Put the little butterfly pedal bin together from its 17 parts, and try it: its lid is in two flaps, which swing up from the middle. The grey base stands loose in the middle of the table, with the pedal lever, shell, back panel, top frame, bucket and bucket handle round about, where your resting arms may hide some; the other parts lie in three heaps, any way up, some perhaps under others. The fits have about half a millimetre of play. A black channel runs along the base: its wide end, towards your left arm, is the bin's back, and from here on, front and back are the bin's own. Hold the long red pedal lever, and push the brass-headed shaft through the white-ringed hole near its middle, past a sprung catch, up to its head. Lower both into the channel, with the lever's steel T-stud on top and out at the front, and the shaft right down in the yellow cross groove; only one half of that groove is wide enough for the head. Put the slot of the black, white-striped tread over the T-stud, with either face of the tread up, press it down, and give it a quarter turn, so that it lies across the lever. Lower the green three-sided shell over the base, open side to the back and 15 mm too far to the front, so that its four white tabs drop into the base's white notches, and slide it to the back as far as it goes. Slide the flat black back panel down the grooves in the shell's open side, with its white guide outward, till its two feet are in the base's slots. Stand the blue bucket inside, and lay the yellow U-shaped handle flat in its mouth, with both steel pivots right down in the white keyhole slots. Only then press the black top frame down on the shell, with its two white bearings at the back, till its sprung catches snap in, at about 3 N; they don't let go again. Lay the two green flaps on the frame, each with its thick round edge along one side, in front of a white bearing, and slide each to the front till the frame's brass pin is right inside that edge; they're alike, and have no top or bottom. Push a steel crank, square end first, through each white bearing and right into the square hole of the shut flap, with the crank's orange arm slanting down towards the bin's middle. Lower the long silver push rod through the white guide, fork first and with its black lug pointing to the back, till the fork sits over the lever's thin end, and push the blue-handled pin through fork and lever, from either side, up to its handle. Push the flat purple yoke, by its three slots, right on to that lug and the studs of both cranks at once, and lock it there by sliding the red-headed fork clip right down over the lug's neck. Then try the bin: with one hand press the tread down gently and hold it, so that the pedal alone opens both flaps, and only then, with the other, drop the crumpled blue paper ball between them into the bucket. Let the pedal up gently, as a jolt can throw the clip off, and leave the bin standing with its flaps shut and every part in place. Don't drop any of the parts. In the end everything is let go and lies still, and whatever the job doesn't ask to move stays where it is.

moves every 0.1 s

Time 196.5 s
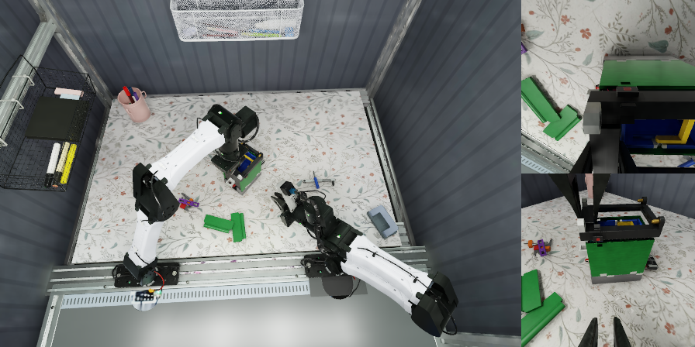C562 R512708342432536564568500573014 L479706363499600498562502579022

L499510504
L499506504
L500503505
L499502504
L498502504
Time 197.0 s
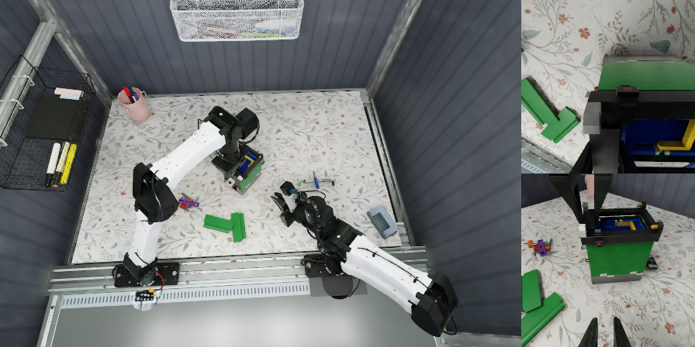C562 R512708342432536564568500573014 L479708363499600498562502579022

L498502503
L498502503
L499501502
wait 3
L501501499
L502503498
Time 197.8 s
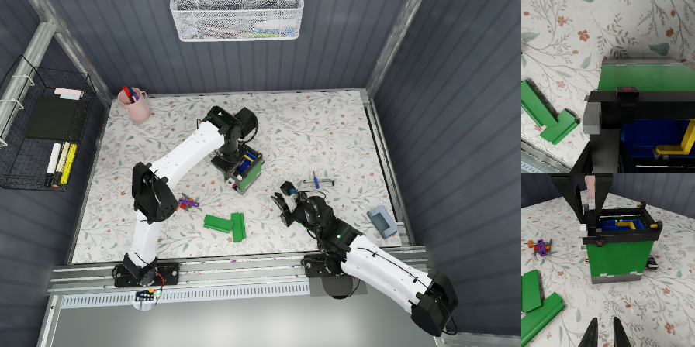C562 R512708342432536564568500573014 L478709363500600498561502579022

L502505498
L502506498
L502507498
L502507499
L502508499
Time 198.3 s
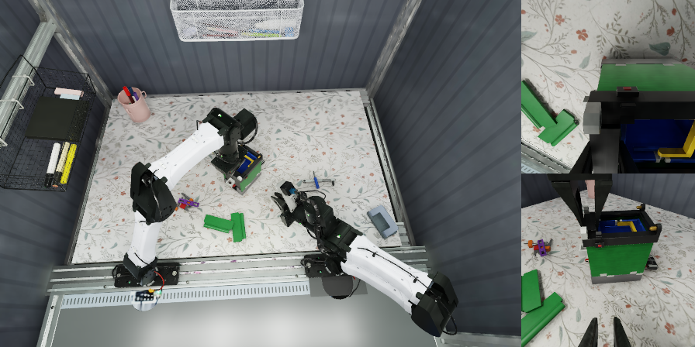C562 R512708342432536564568500573014 L478710363501600498561501579022

L502509499
L502509499501500502490
L502508499502500504490
L501508499502500504490
L501507500502500504490
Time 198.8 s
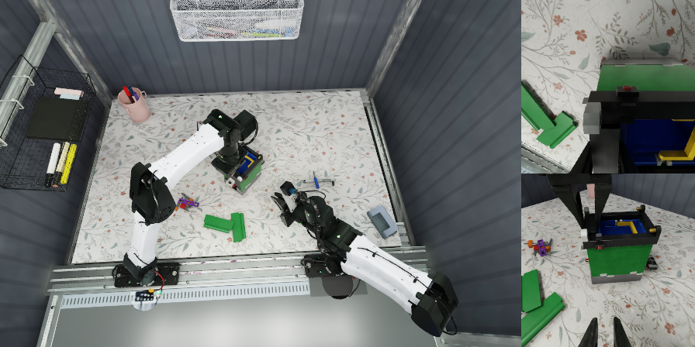C562 R512708342432536564568500573014 L478710363500600499561500579022

L499507501500499502490
L499505502498499500490
L499505502497499498490
L500505500496500497490
L500505500497500497490
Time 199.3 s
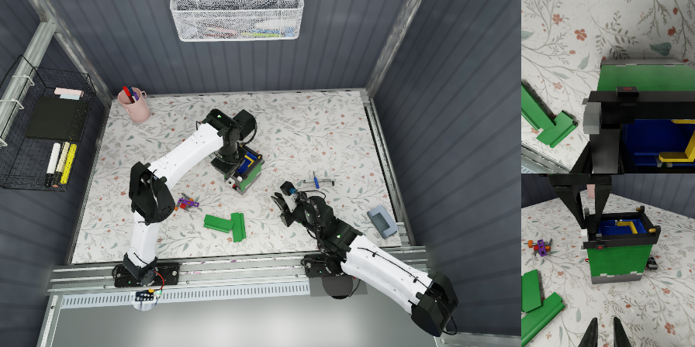C562 R512708342432536564568500573014 L478711363502600498561500579022

L500505500
L501505499499500500490
L503505498499501501490
L503503498500501502490
L503502498500500503490
L502502498
L502502499
L502502499
L502502499
L502502499
L501501499
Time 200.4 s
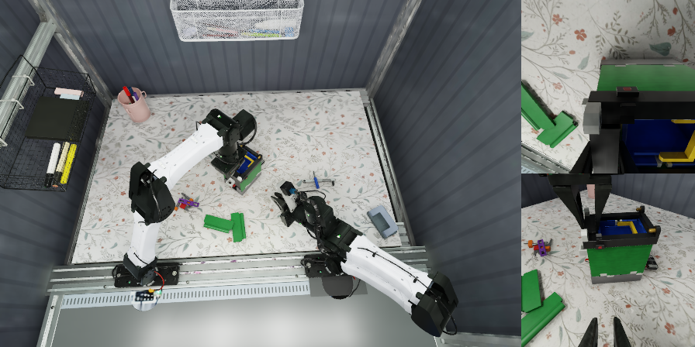C562 R512708342432536564568500573014 L478711363501600498561500579022

hold
hold
hold
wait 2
L499501501
L498500502
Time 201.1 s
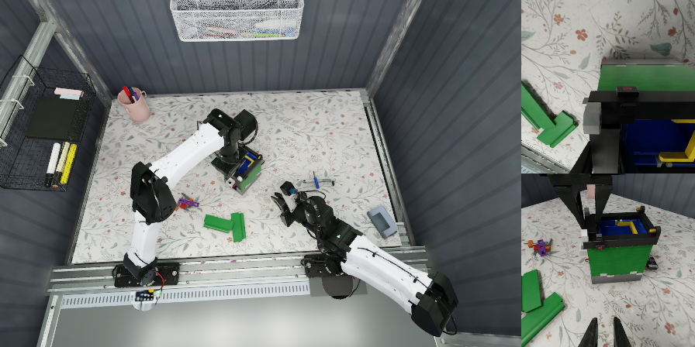C562 R512708342432536564568500573014 L478711363500600498561501579022

L498500502500500500514
L498500502500500499507
L498501502
L498502501
L499502500
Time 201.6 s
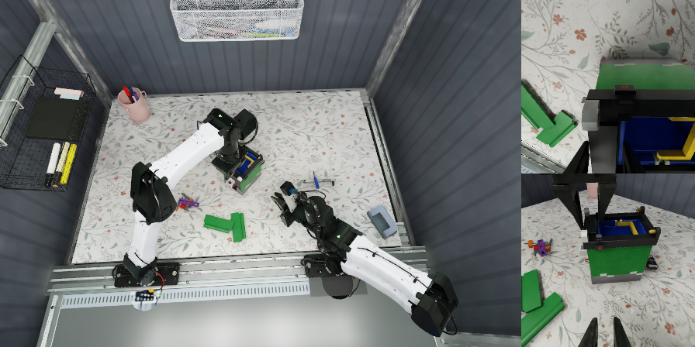C562 R512708342432536564568500573014 L479710364501600499561501579029

L499502500
L499502500
L499493500
L498484500501500499500
L498473499502502498500
L497467498502503498500
L495473495500509498500
L493482492499515498500
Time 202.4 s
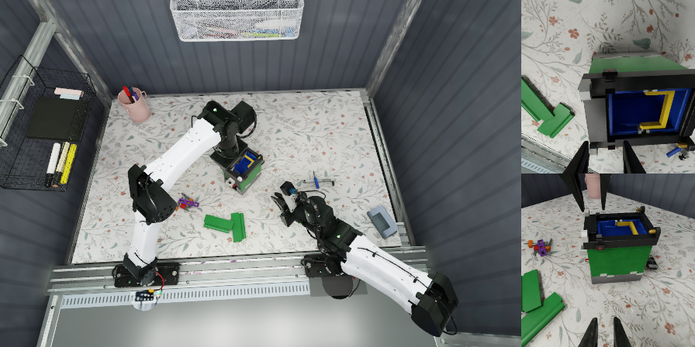C562 R512708342432536564568500573014 L480702365505600502564495576029

L491493490498521499508
L491494490498525497508
L492494490499527496521
L494494492501528494516
L495496493502529494522
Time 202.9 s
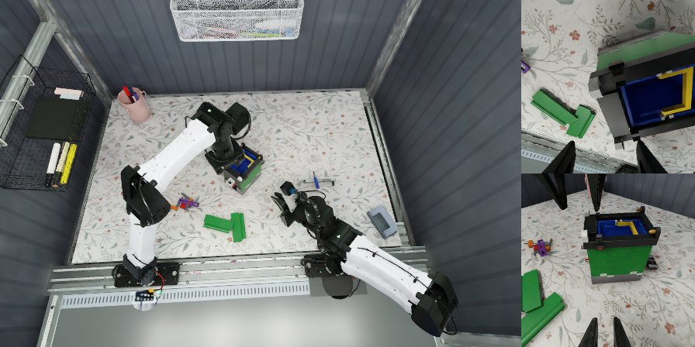C562 R512708342432536564568500573014 L477702360507600497583496555055

L497497494503529493515
L498497495504529492508
L498497495504529492500
L499497495504529491500
L499497496505529491500
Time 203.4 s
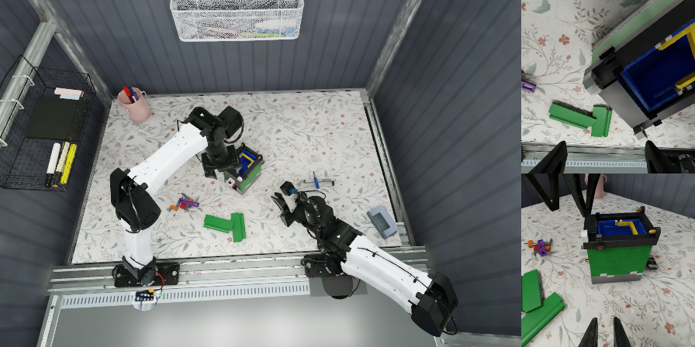C562 R512708342432536564568500573014 L475703357512599494596490525066

L499498495505529491500
L499498495506529491500
L500498495506529491500
L500499495506529490500
L499499495507528490500
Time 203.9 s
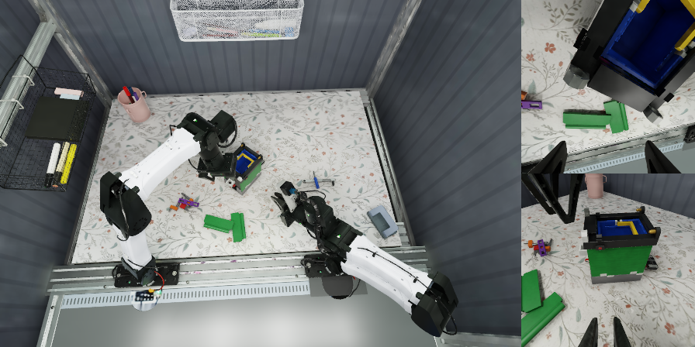C562 R512708342432536564568500573014 L473704353517598493598483494066

L499500495507528490500
L500500495508528490500
L501500495508529489500
L500503494508529489500
L500504494509529489500
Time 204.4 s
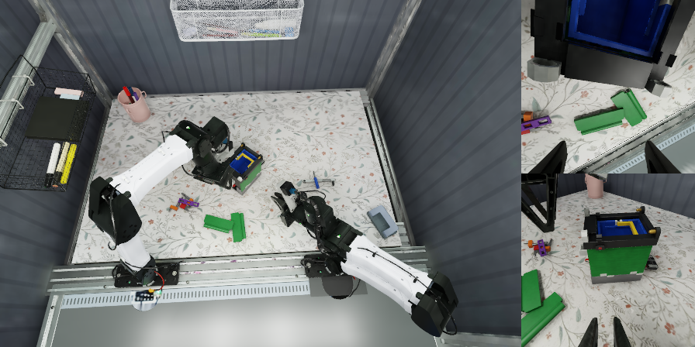C562 R512708342432536564568500573014 L470707349522597491588476459066

L501505494509528488500
L502506494510528488500
L502506495510528488500
L502507494511528488500
L502507494511528487500
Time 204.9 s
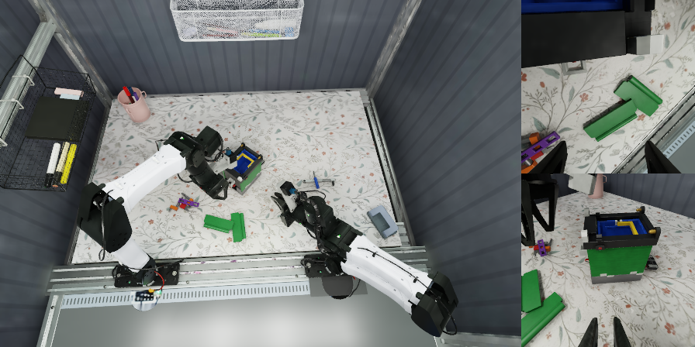C562 R512708342432536564568500573014 L468712344527596489568473432066

L501508493511528487500
L502507494511528487500
L502508493512528487500
L502508492512527486500
L501508491512527486500
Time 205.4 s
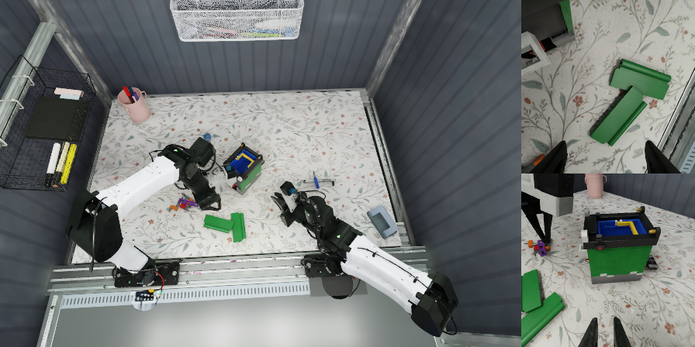C562 R512708342432536564568500573014 L465718339533594488540475412066

L502508492513527486500
L503508492513527486500
L503509490513527486500
L502509490514527486500
L502508490514527486500
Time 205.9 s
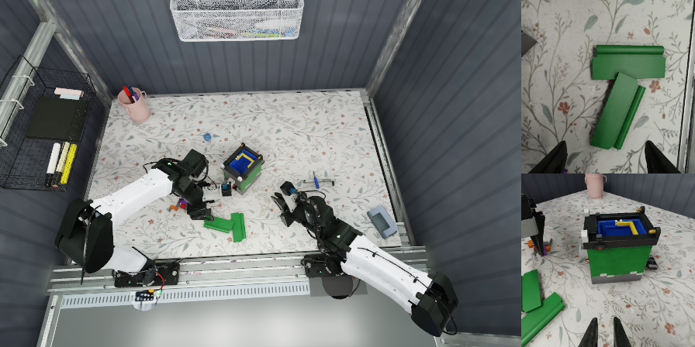C562 R512708342432536564568500573014 L462724333538592488512482402066

L502508490514527486500
L505503495511520488500
L505503495510518488500
L505503495509516489500
L504504493509515489500
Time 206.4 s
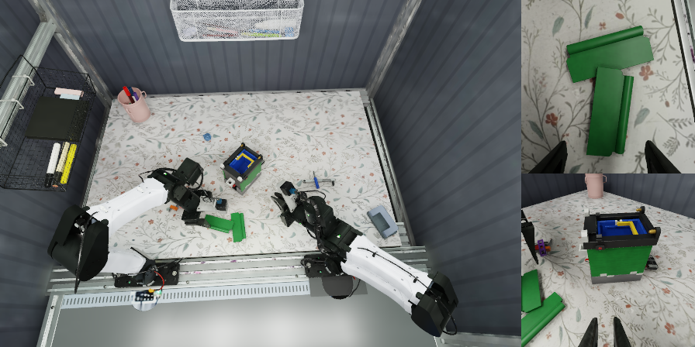C562 R512708342432536564568500573014 L460728329543590489485494401066

L504502494507512491500
L507501498505509491500
L508501500504507492500
L508503499503505493500
L508505497502504494500
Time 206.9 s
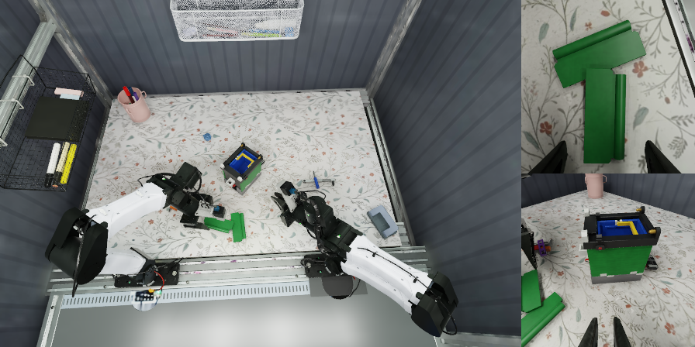C562 R512708342432536564568500573014 L460731327545588489477500403066

L508505497501504495500
L508502498501503495500
L508500499501503495500
L507500498500503495500
L506500497499503496500
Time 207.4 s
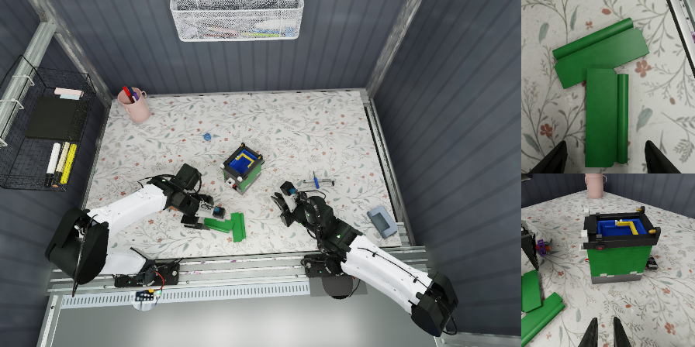C562 R512708342432536564568500573014 L460732328546588491476503403066

L506499497499502496500
L506500497499502496500
L505500497499502497500
L504500497
L503500498
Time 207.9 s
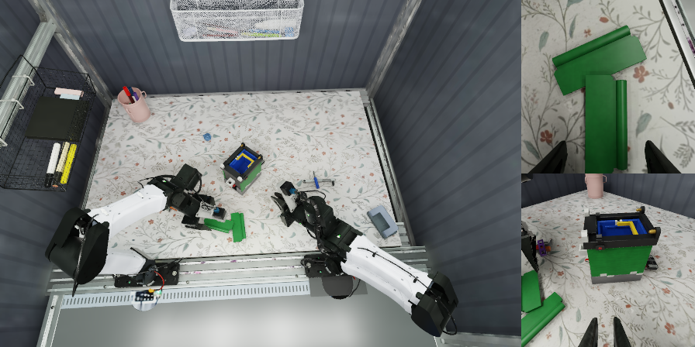C562 R512708342432536564568500573014 L462731327549587490474503403066

hold
hold
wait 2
L501504500
L503508500
L504512500
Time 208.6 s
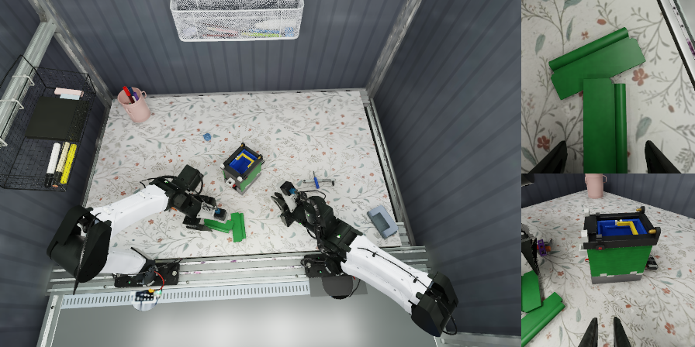C562 R512708342432536564568500573014 L463733327549586488473503404066

L505512501
L504508503
L504506503
L503506503
L502508502
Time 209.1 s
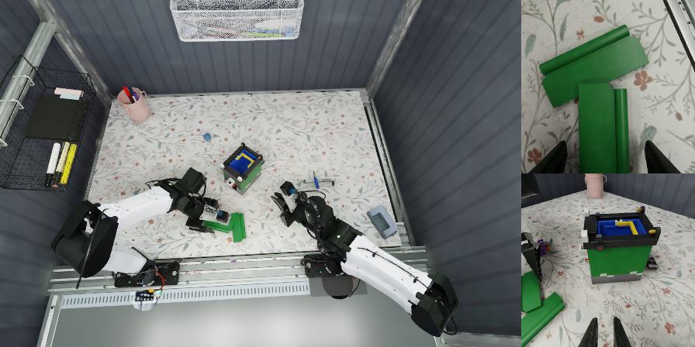C562 R512708342432536564568500573014 L464736326549586488472503404066

L501508502
L501507502
L502507502
L501505502
L500503503
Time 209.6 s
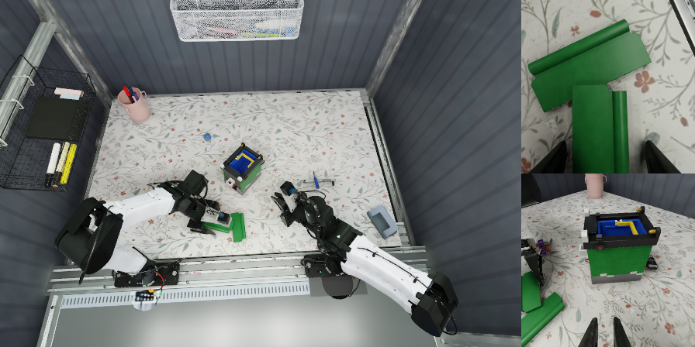C562 R512708342432536564568500573014 L465739326549586488472502404066

L500501503
L500500503
L499501502
L499501502
L499501502
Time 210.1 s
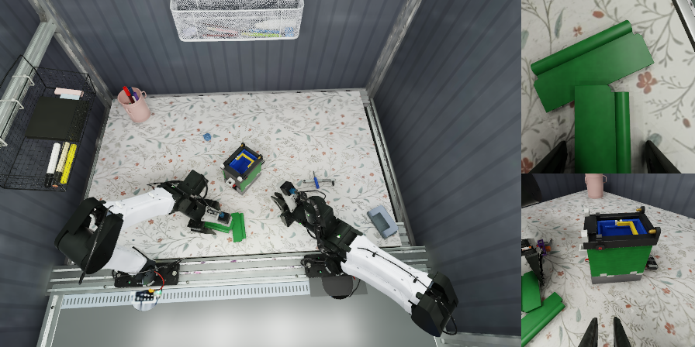C562 R512708342432536564568500573014 L465739326549586488473503404066

L499501502
L499501502
hold
hold
hold
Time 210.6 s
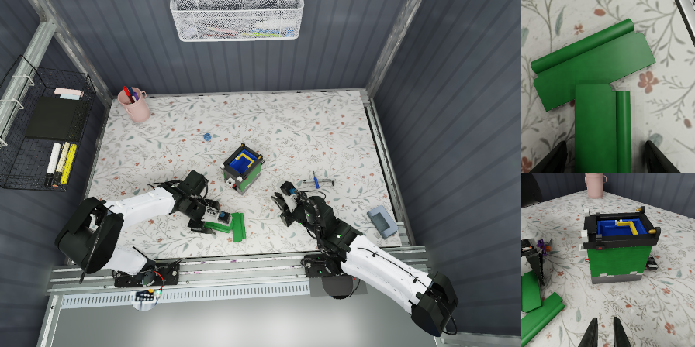C562 R512708342432536564568500573014 L465739326549586488473502404066

L499500501501500500471
L500499501501500499471
L500499500500500499485
L500499500500500499493
L500500499500500500493
L500500499500500500493
L500492499
L500484500
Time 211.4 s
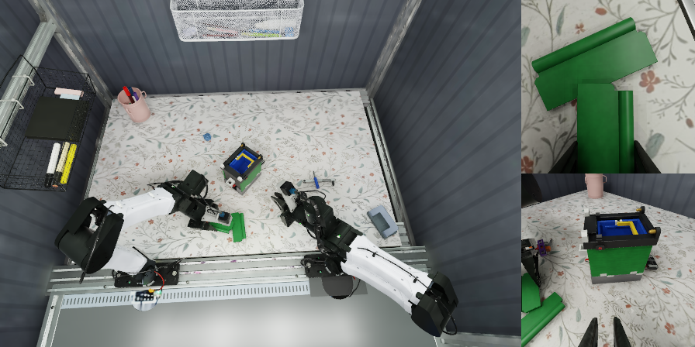C562 R512708342432536564568500573014 L465739326549587489474502404044

L501471503500498500490
L503460507500495501490
L504452513500488504504
L501452515499482507500
L498454514497478510490
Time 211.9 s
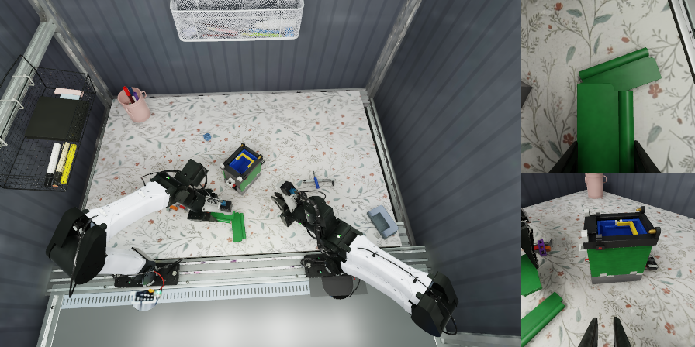C562 R512708342432536564568500573014 L467724332548587496484504401044

L495455513497475510490
L494456512497474510490
L493456511498473509504
L495458513499472508500
L496460515500472506490
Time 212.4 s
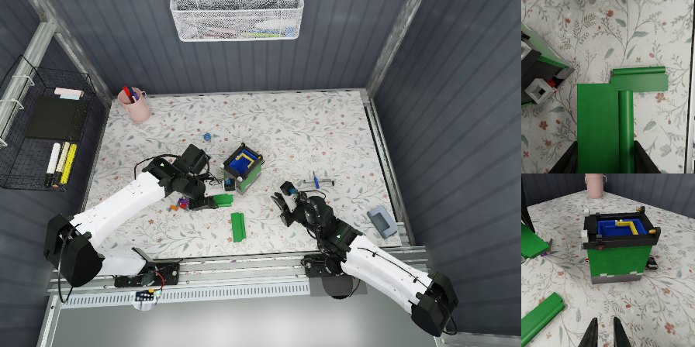C562 R512708342432536564568500573014 L467708337540592507513502401044

L502465521501471505490
L507470526501471504504
L515479532501471503500
L520485536501472502490
L515490528502478502490
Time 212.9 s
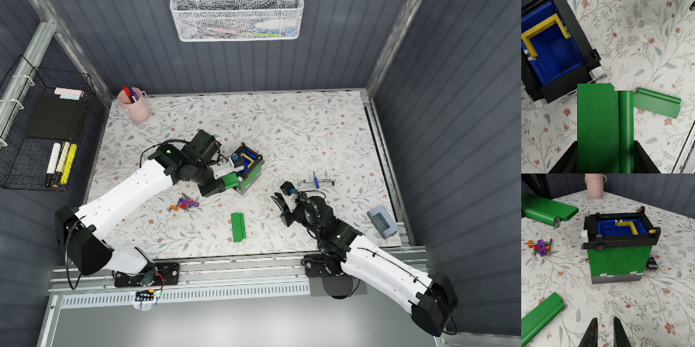C562 R512708342432536564568500573014 L472699348532593520544504410044

L518491529503479500504
L522491531504479499500
L522490530505481498490
L526492532506480497490
L525492532506480497504
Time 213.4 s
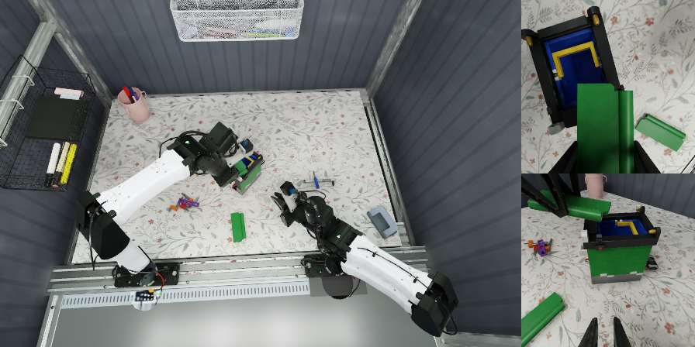C562 R512708342432536564568500573014 L480699357526593527562505422044

L526491533507481496500
L524492530507483495490
L520494525506485496490
L518493522506487496490
L517493520506489496504
